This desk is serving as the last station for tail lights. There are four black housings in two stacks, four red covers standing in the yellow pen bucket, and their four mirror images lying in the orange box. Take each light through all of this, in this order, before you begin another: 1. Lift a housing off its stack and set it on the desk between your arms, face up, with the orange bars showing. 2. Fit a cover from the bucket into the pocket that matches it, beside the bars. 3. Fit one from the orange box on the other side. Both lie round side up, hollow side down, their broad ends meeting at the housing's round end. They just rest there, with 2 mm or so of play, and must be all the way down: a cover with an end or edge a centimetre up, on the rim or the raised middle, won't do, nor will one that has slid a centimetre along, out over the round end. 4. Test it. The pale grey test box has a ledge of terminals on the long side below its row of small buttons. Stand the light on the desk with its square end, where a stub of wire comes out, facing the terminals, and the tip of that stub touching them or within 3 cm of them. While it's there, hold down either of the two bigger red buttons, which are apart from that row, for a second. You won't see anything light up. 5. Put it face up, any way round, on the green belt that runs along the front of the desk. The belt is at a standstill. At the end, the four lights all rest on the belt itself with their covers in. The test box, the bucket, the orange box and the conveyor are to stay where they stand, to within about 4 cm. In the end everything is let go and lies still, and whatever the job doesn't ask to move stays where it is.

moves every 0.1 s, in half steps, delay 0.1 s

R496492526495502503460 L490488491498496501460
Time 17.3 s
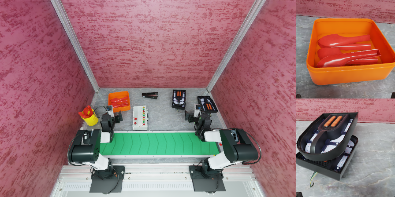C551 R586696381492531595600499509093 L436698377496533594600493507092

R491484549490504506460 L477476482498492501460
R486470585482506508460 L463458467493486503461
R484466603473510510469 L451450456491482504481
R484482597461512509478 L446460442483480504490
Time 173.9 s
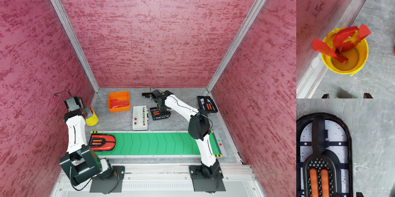C551 R532700373515597517522513403016 L396675357469579553587501550035

R499512496
R499512498
R500512498
R502510499
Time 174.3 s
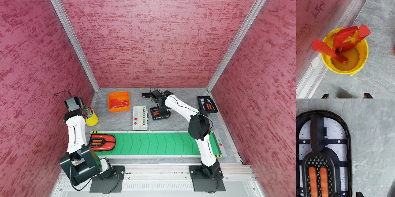C551 R532700373514598516522513403016 L396675357469579553587501550035

R502510499
R500508500
R500506502
R499504504
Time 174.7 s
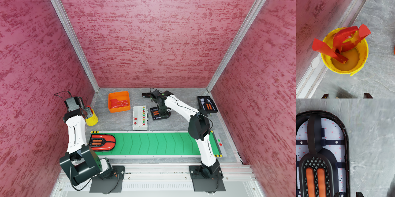C551 R532701372514598515522512403016 L396675357469579553587501550035

R499504504
R500504502
R500504502
R500504502
R500504502
R500504502
R500504500
R501510502496498507506
R503516505494496519506
R501522504492494533500
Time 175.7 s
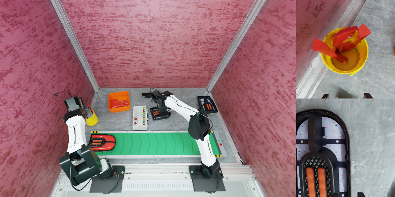C551 R531703371512598513523510403021 L396675357469579553587501550035

R498514508492492543500
R491494514498490553500
R477478519503486558500
R471476518505486557500
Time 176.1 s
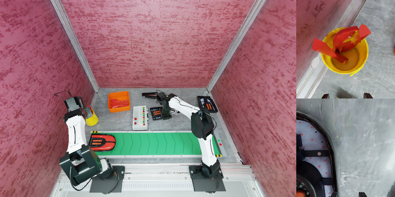C551 R535711370498600504521505402021 L396675357469579553587501550035

R472478516505486550500
R472474514505488538500
R476466513508490527500
R474476513510492519500
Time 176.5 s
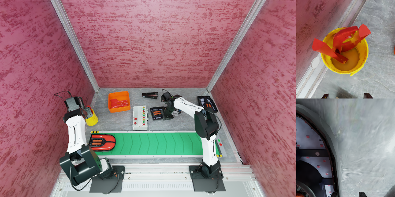C551 R533713371479598501523506403021 L396675357469579553587501550035

R475492509509494512500
R478504507508496510500
R479510510508496508500
R481512510507498506500
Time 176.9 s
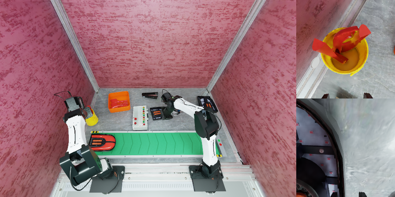C551 R531715373475597503524510403021 L396675357469579553587501550035

R480516508505498505500
R485512505503498505491
R489510502501498502491
R492510500500498502494
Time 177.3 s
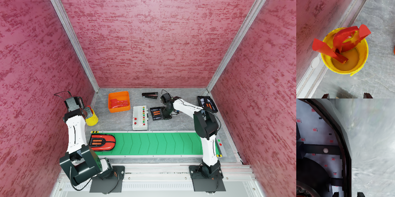C551 R529716373474596505525512404013 L396675357469579553587501550035

R494506501
R494502501
R494500501
R494498501
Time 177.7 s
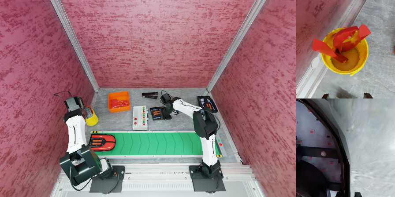C551 R529717373474596505525511404013 L396675357469579553587501550035

R496498501
R496498501501500502488
R498500501501500502488
hold
hold
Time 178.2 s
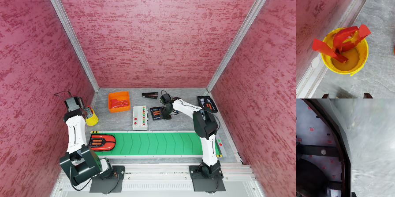C551 R529717373473596505525512404003 L396675357469579553587501550035

hold
R506488499500506500498
R515476497500510500498
R524478495500516500498
R529482492500518500498
R529482490498520500498
R531484489496520499498
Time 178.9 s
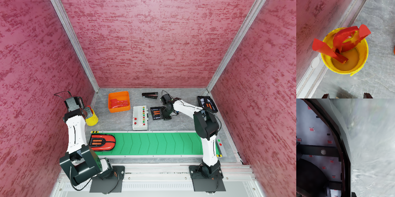C551 R529717373472596508521514403003 L396675357469579553587501550035

R531490489495516497498
R529498488495514497498
R530502486493512494498
R530502486493510494498
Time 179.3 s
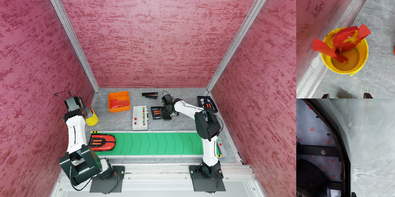C551 R529717373470595510518516403003 L396675357469579553587501550035

R530500486491508494498
R530500486492508492498
R530500486492508492498
R530502486492508492498
R530502486492508492498
R528502486492508492498
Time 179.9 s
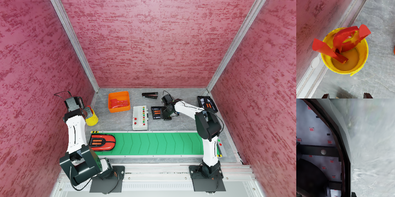C551 R529717373469595510517516403003 L396675357469579553587501550035

R524502487494506492498
R519502490496502493498
R512502493497500493498
R505500497
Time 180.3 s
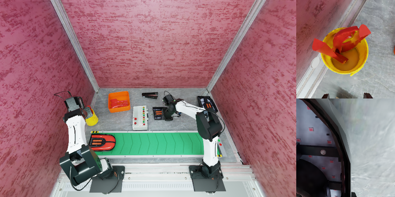C551 R532717372472596508514512402003 L396675357469579553587501550035

hold
hold
R495498505
R495498505
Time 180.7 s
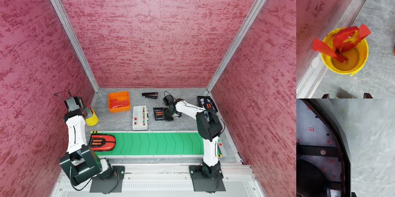C551 R534717371474596507514511402003 L396675357469579553587501550035

R495498505
R495498505
R495498505
R495498505
R495498505
R495498505
R495498505
R495498505
R495498505
R495498505
R495498505501500502514
R495498505501500502514
R495498505501500502511
R492496508
R492496508
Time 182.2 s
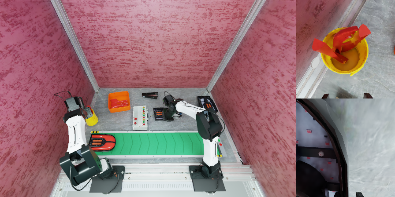C551 R534717371475596506514510401016 L396675357469579553587501550035

R492496508
R497480505
R501462504
R508440502
R515424497
R519418490
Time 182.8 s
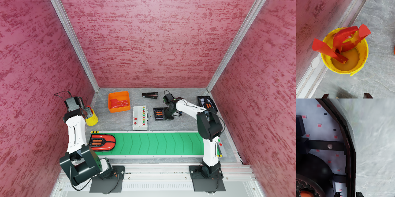C551 R534713372474596507513511401016 L396675357469579553587501550035

R520416486
R514438485
R508462483
R504480482
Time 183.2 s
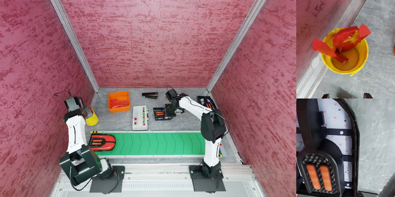C551 R536705373474596509512512402016 L396675357469579553587501550035

R501484486
R500482490
R500482492
R499482494
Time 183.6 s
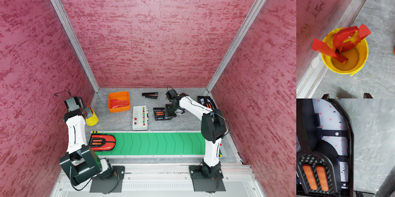C551 R537704371475596507513510401016 L396675357469579553587501550035

R499484496
R499492498
hold
R500504500
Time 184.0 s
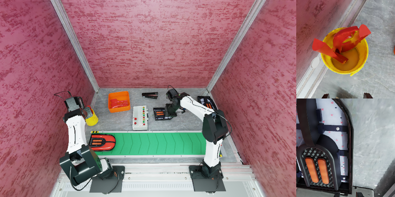C551 R537702371473596508514512402016 L396675357469579553587501550035

R500504500
R500504500
R500504500
R500504500
R500504500
R500504500
R500504500
R500504500
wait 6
L504506507503494507505
L509510516503488513505
L508516527509476523500
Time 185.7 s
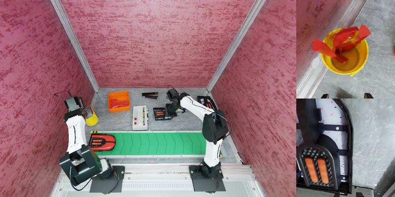C551 R537702371473596508514512402016 L396675358467578553586502551039

L506516534516468530500
L497512547528456537500
L489504555539448542500
L483500556546446540500
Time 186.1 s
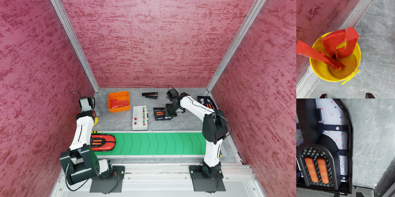C551 R537702371473596508514512402016 L401680364453571553581510558039

L480496551547448536500
L479488538547454529500
L483484531546460525500
L484482515535470516500
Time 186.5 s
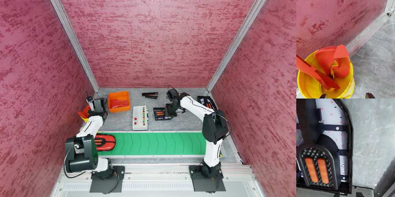C551 R537702371473596508514512402016 L402683372434553553567511573039

L487484503524478510500
L488486497515484506500
L493494494509490504500
L497500493503492503500
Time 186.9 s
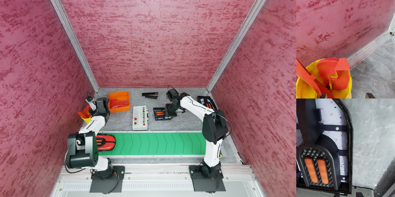C551 R537702371473596508514512402016 L400681374427544552560505579039

L497502493501494502500
L499506494
L499506496
L500506498
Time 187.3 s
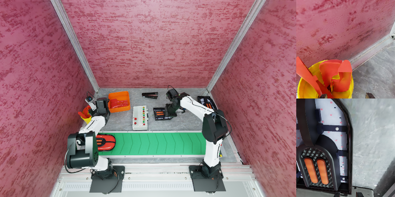C551 R537702371473596508514512402016 L400681373425542551558505581039

hold
hold
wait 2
L488508509
L475516519
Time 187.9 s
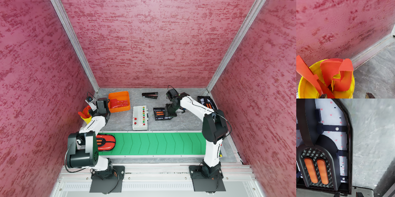C551 R537702371473596508514512402016 L400681373425542551558505581039

L465520527
L458516531
L461504534
L467494537505504503500
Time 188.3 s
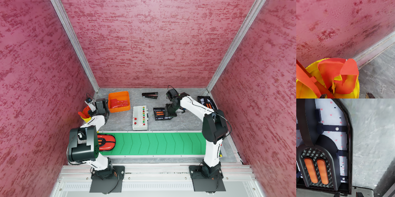C551 R537702371473596508514512402016 L395688375424545548556507582039

L472486539507506504500
L475482537508506502500
L481480528508506502488
L486476523506504501488
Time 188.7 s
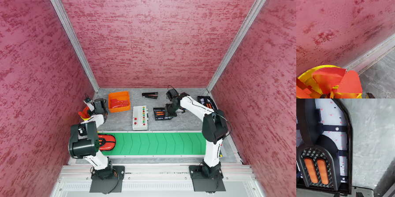C551 R537702371473596508514512402016 L391690378424544548556507582035

L493476521506504501493
L494478519504504501500
L494480517
L494482515
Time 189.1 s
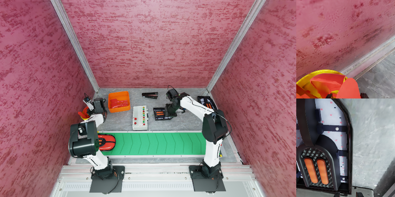C551 R537702371473596508514512402016 L391689379424543549557506582028

L495486511
L497494505
L498498501500502500472
L500498502500502500472
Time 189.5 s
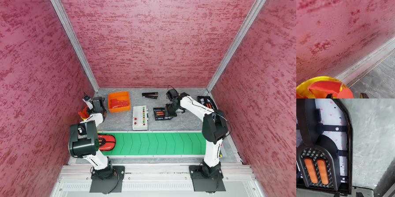C551 R537702371473596508514512402016 L390688380425543550558506581019

L500498502502500500483
L500498500502500500483
L500498500502500500483
L502484490
L503468480
L504446472
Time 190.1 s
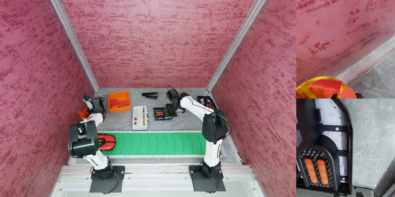C551 R537702371473596508514512402016 L390687380425543551558506581018

L508426465
L511402470
L514390477
L517382481
